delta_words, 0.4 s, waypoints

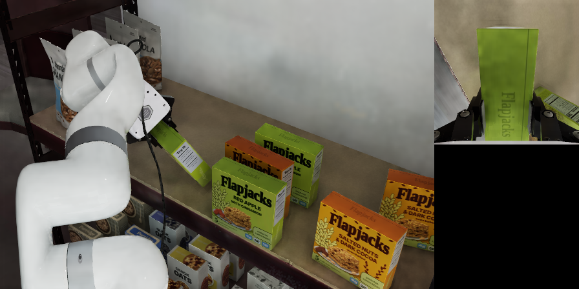R -119 601 925, 43 85 30, 70 -53 48, 40. Camera 744, 0 56 83, 100 0 0

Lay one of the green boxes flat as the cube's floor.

R left 5 down 1 away 1 tipaway 2 cw 3 tipright 7 close 40
